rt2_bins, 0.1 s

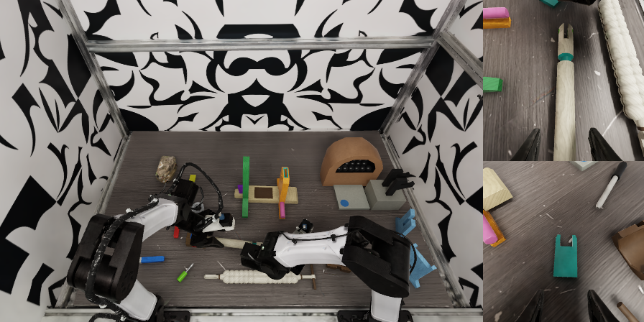R 207 -110 44, 55 -46 -70, -64 -77 0, 42. L 235 127 59, -5 -67 -74, -100 8 -1, 47. Camera -126 59 882, 63 0 -78, 0 -100 0

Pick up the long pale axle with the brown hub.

0 128 128 128 128 128 128 136 127 125 123 128 129 128 119
